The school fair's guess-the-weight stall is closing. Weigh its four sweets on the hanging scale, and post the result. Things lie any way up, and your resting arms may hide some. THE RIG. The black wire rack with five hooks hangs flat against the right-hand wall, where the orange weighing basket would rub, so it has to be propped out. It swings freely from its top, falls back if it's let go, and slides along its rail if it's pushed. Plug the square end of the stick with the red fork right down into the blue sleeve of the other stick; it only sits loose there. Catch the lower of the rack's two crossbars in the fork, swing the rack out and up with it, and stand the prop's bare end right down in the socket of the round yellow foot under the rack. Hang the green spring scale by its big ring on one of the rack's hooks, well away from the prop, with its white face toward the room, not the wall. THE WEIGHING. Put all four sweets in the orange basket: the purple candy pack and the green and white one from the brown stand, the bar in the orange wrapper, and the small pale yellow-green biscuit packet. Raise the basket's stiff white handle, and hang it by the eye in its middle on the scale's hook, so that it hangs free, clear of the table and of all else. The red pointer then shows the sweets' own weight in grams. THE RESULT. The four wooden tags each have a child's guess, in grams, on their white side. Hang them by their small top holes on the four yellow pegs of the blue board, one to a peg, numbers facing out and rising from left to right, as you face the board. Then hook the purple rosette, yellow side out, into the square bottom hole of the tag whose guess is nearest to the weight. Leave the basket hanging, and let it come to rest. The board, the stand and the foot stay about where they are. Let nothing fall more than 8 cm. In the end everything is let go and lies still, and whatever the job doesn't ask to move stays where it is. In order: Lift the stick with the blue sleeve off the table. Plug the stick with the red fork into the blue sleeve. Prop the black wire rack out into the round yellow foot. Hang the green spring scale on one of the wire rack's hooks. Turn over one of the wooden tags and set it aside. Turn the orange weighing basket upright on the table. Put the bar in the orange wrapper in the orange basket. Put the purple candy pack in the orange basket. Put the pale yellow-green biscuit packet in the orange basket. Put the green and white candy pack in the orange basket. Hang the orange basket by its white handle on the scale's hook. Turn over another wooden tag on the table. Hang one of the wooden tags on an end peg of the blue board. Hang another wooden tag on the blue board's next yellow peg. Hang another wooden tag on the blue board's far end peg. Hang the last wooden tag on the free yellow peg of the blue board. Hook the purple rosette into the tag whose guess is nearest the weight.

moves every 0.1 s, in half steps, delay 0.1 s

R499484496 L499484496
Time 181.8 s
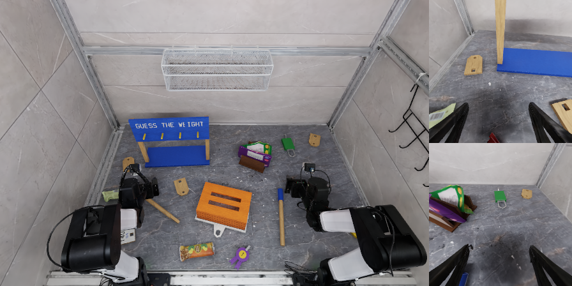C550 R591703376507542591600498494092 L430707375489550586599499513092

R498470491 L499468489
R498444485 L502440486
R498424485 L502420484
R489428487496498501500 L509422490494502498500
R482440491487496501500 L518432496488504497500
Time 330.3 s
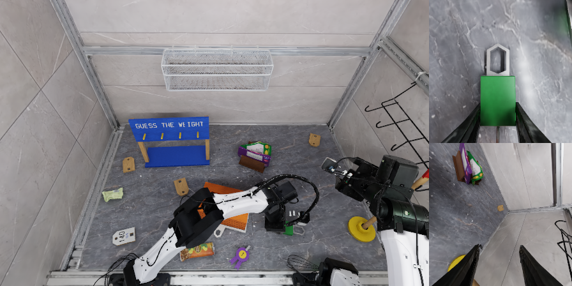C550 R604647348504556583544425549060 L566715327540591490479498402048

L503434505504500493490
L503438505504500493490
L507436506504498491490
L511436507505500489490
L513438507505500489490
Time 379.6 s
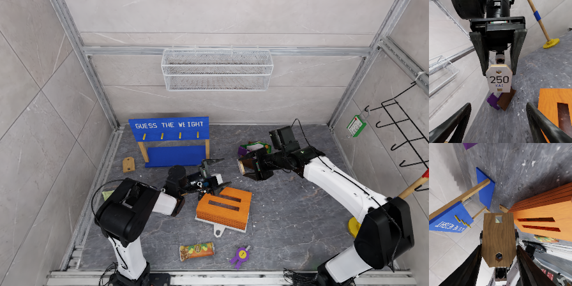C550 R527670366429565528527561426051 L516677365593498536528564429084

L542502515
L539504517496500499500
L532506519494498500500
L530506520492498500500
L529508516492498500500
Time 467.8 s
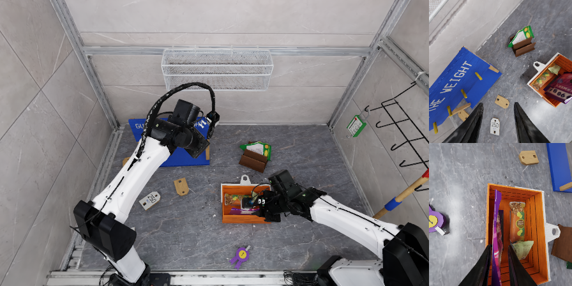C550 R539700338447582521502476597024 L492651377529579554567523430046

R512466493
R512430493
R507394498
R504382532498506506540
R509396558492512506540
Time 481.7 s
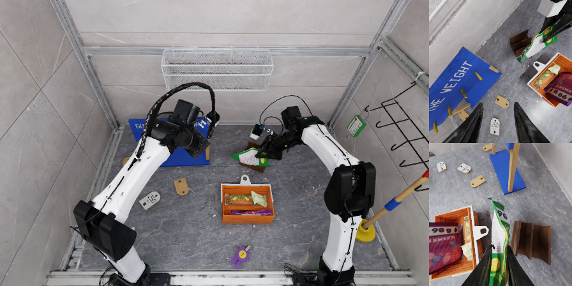C550 R544680385434575509524510597019 L492651377529579554567523430046

R479504406485480500490
R482504421487482501490
R484502419487482501490
R488504420487482501490
R489508416485482500490
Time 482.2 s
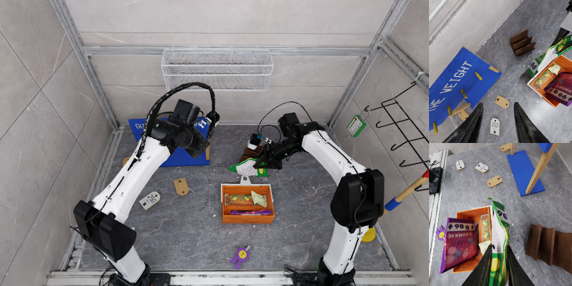C550 R541679370433574500514513598019 L492651377529579554567523430046

R488508420485484500490
R492508444487488501490
R496510453487490501490
R499512458487490501490
R497514456488490499490
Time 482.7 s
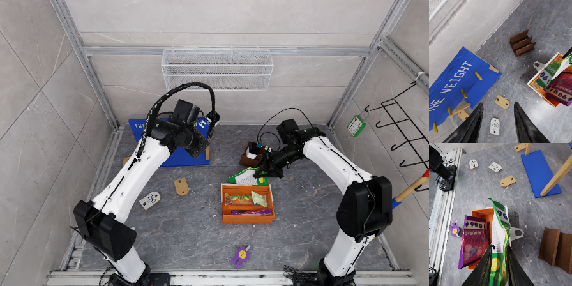C550 R539678361432573493508516598019 L492651377529579554567523430046

R497510458488492499490
R496508462488492499490
R499508465488492499490
R499510465488492499490
R500514463488492499490
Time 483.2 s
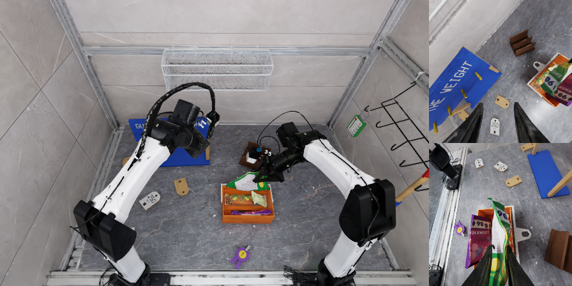C550 R539678356433573490504517598019 L492651377529579554567523430046

R500512467488494499490
R500510475488496499490
R501510482488496499490
R500512484488496499490
R500512484488496499490
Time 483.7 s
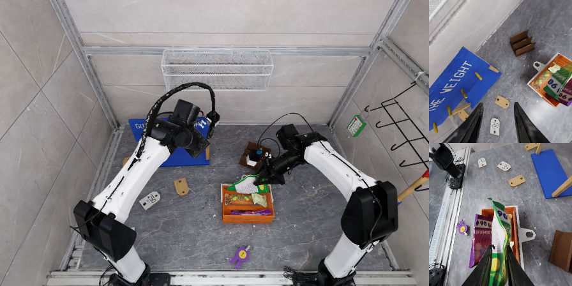C550 R539678354433573489503518598019 L492651377529579554567523430046

R500512484490496499490
R499512487490498499490
R500512492492498498490
R500512494494500498490
R501512498
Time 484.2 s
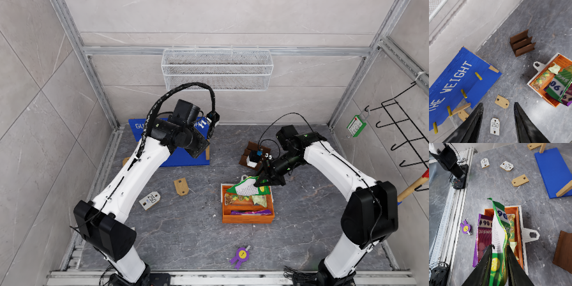C550 R539678352433573486502521598019 L492651377529579554567523430046

R500512500
R499508504
R499504504
hold
hold
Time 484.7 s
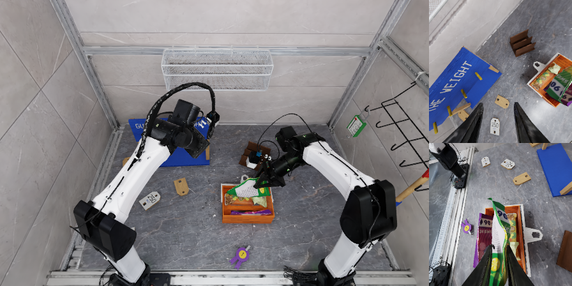C550 R539679352433573484502522597019 L492651377529579554567523430046

hold
R499518502
R499538502
R498554499
R497558503
R497562510
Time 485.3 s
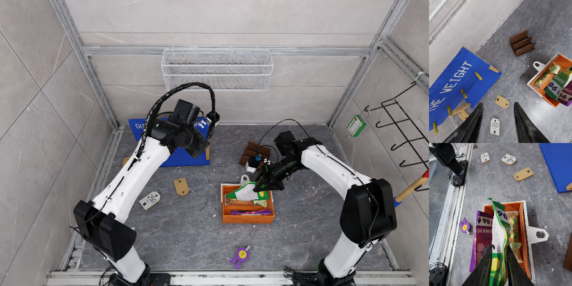C550 R539686350433573483502524597019 L492651377529579554567523430046

R496566514
R498558514
R498548514
R498534514
R498528514
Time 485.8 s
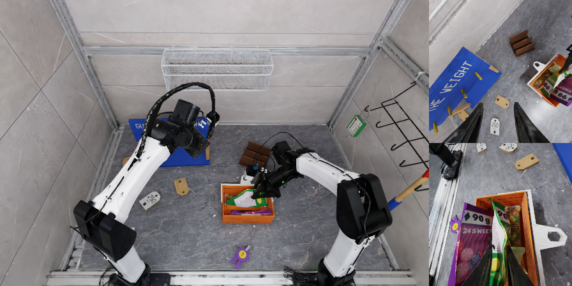C550 R539697350433572483501524597019 L492651377529579554567523430046

R501522513504500499516
R503518511502500499516
R506516510503502497514
R508514508
R509510506503502495500
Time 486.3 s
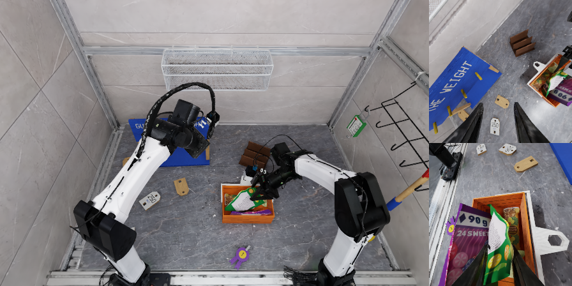C550 R538699351431571484501523597034 L492651377529579554567523430046

R509510506502502494500
R509508504
R509508504
R507508504
R506508502
R506506502
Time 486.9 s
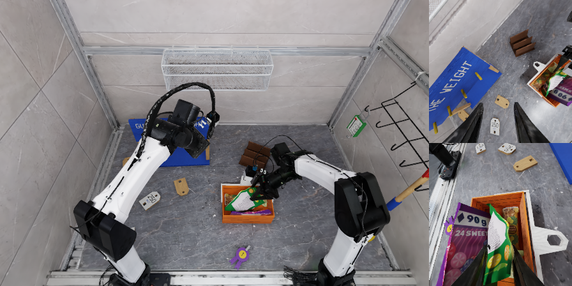C550 R538699352432572484501522597034 L492651377529579554567523430046

R512488503
R517470505
R517434505
R515402506
R503402505493506494535
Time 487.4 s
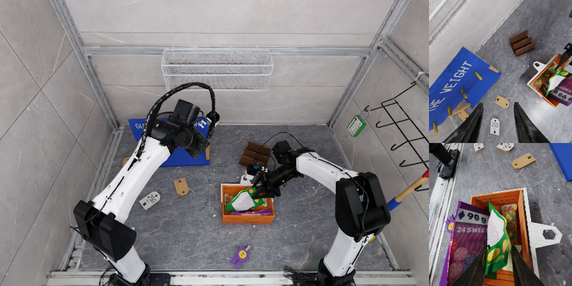C550 R540695354434573485503522597034 L492651377529579554567523430046

R496414499483514487535
R495442497475524479519
R495470497467530475500
R492492498464534472500
R493504502465538470500
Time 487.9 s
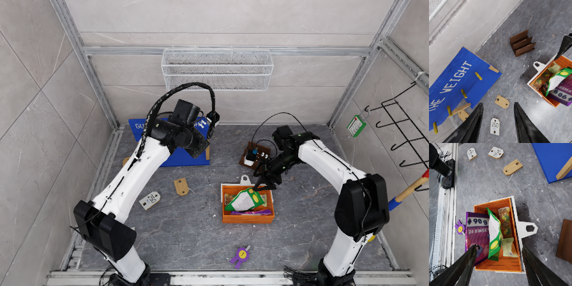C550 R540685357441579486518530594069 L492651377529579554567523430046

R494500507467540469500
R494494509471542470500
R493492513475544471500
R495494511475544471500
R494496509477546471500
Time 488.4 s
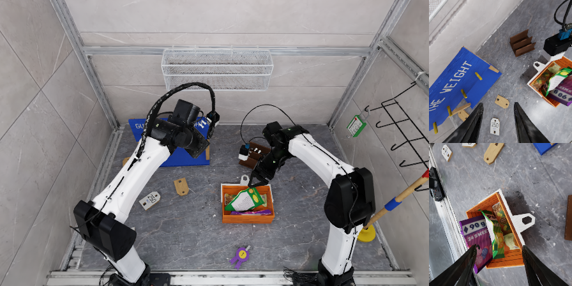C550 R538687361454587485547538580069 L492651377529579554567523430046

R493496511479546470500
R494496509481546470500
R493494511483546471500
R496494509485548471500
R496494509487550470500
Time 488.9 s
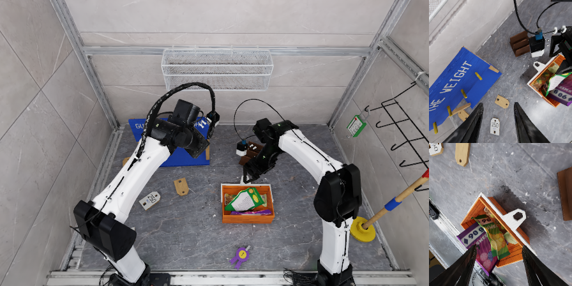C550 R537689365467593487573534560069 L492651377529579554567523430046

R496492509489550470500
R496492509491550471500
R496492509493550471500
R498494508495552472500
R498492508497552472500
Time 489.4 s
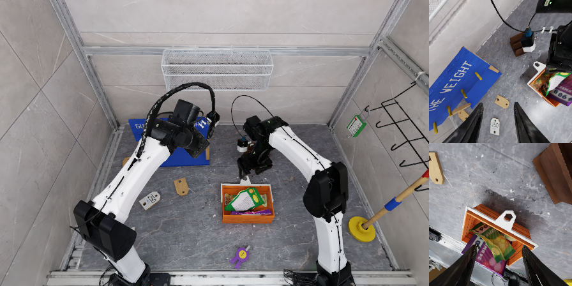C550 R536689368481598491592521534069 L492651377529579554567523430046

R498492508499552473500
R498490508503552474500
R498490508505552474500
R499498502503538480500
R500502500504526486500
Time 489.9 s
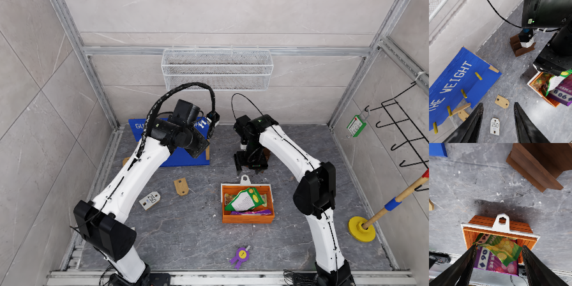C550 R534690371494600496600506506069 L492651377529579554567523430046

R502508494502516492500
R502510494502512494500
R497512495501508496500
R492504500504504499500
R492498500
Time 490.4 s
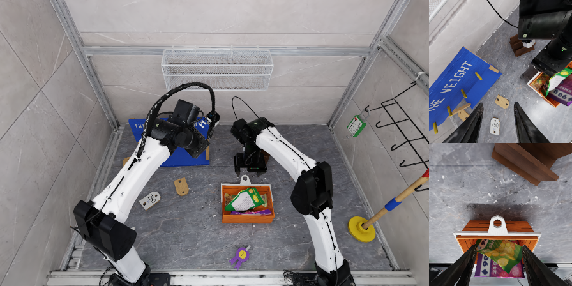C550 R536694371499600494600501498069 L492651377529579554567523430046

R492494498
R492490498
R492488498
R492488498
R493488496
R494488498
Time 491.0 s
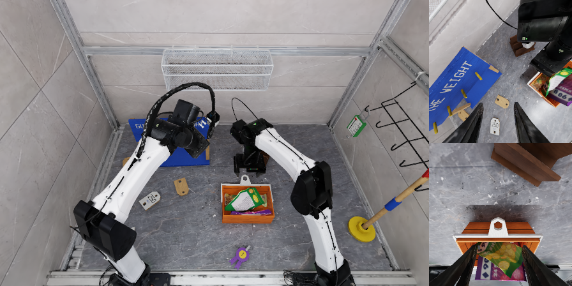C550 R535694370499600495600501498069 L492651377529579554567523430046

R496488499
R499488502
R499488502
R499488502
R499488502
R499490502
R499490502
R499490502
R499492502
R500494500
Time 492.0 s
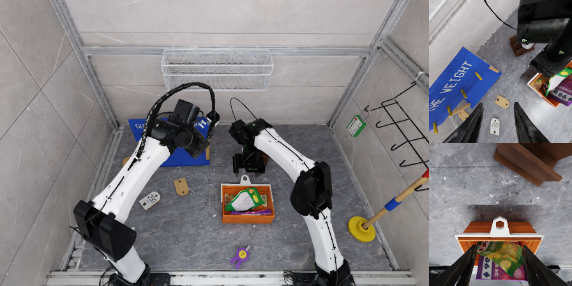C550 R534694371499600496600501498069 L492651377529579554567523430046

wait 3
R502504499
R502504499
R502504499
R502504499
R502504499
R502504499
R501504498
R503522503
R505540505496502499500
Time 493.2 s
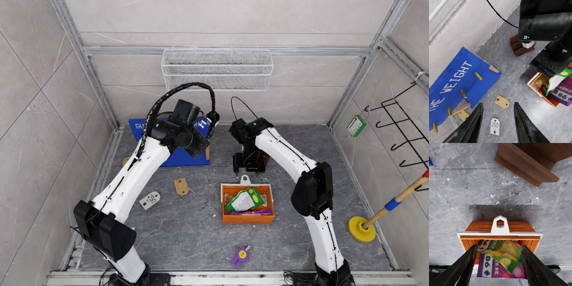C550 R535693370499600496600501498069 L492651377529579554567523430046

R502538507
R499536512
R497538512
R497540510
R496536507
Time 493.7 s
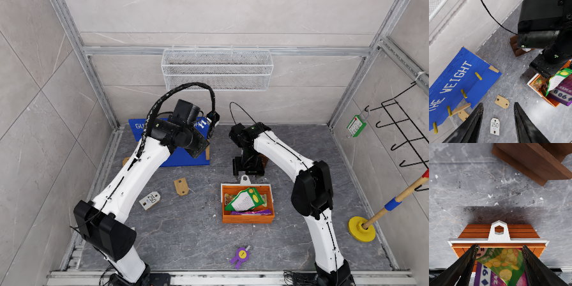C550 R535700370500600494600500498069 L492651377529579554567523430046

R494528507
R493528502
R495520503
R495516503
R495516503
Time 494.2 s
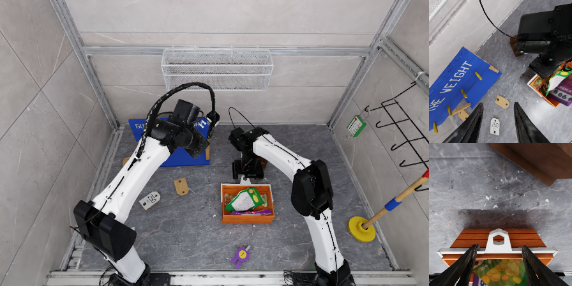C550 R535704370500600494600500498069 L492651377529579554567523430046

R496520501
R496514501
R495508503
R495502503
R495498503
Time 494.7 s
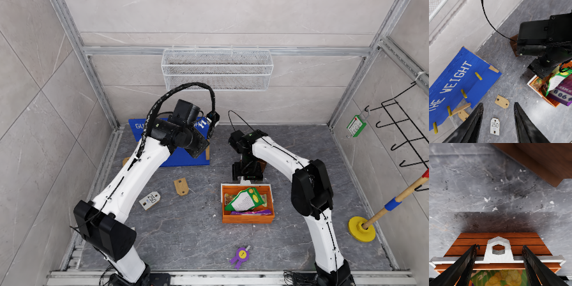C550 R535707370500600495600500498069 L492651377529579554567523430046

R496498501
R496498499
R496498499
R496498499
R496498499
R498498499
hold
R498500499499498502460
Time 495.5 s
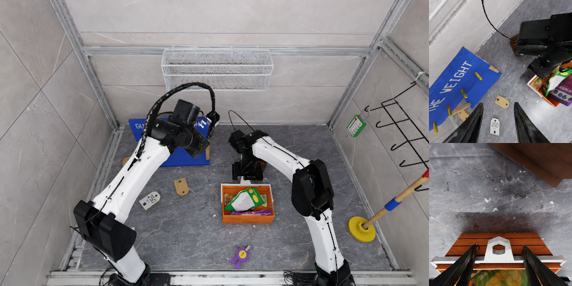C550 R535707370500600495600500497069 L492651377529579554567523430046

R500500500500498500460
R500500500500498500460
R500500500500498500460
R500500500500500500460
R500500500500500500460
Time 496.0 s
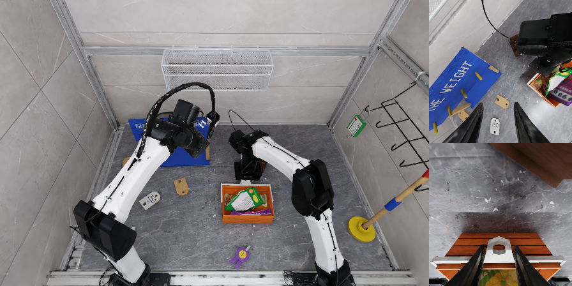C550 R535707370499600495600500497043 L492651377529579554567523430046

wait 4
R500494500506500500490
R500488500515500500490
R500482500523500500490
R497478503529500499490
R496476507531502500490
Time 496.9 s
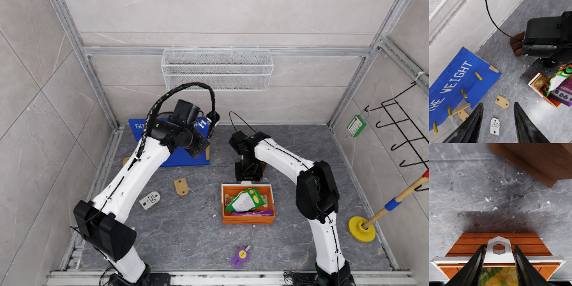C550 R535705369499600503600501498043 L492651377529579554567523430046

R495474511533502500490
R494472513535504501490
R494472513537504501490
R494470513537504501490
R493470513539504502490
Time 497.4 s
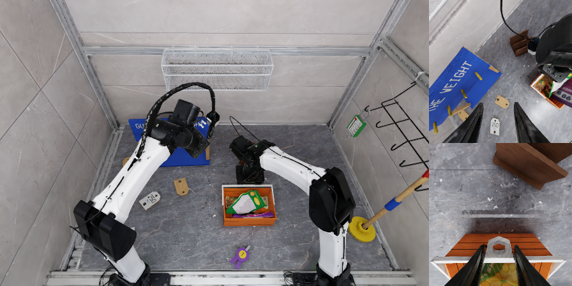C550 R535701367499598521600501500043 L492651377529579554567523430046

R492468514541504501490
R492468514541506501490
R494468515543506501490
R494466515543506501490
R494466513545506502490
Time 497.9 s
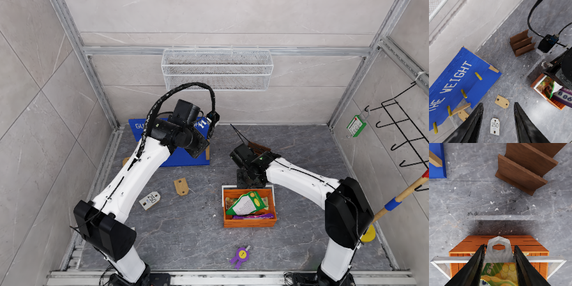C550 R535697365499592540600501501043 L492651377529579554567523430046

R494466513545506502490
R494468513545506502490
R494468513543508501490
R495470511543508501490
R495470511543508501490
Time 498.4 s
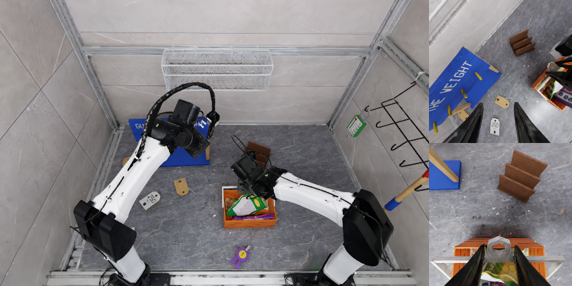C550 R535693363498581559600501502043 L492651377529579554567523430046

R496472509543508501490
R496472509543508501490
R496474509541508501490
R496476507541508501490
R496478507539508500490
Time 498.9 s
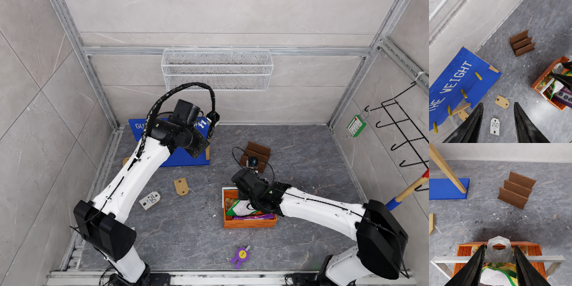C550 R535689360498568574600501502043 L492651377529579554567523430046

R494478507539508500490
R494480507537508501490
R494480507537508501490
R497482505535508501490
R497484505533508500490
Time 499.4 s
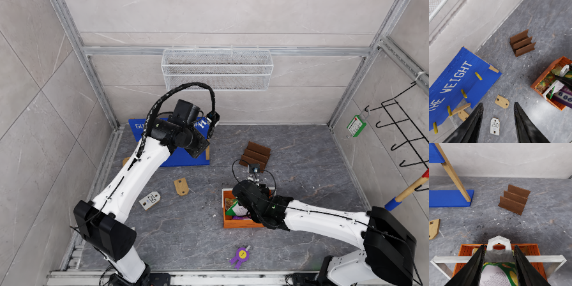C550 R535687358498554584600501502043 L492651377529579554567523430046

R497486505533508500490
R498486506531508500490
R499488504529508501490
R499488502527508501490
R501490502525508500490
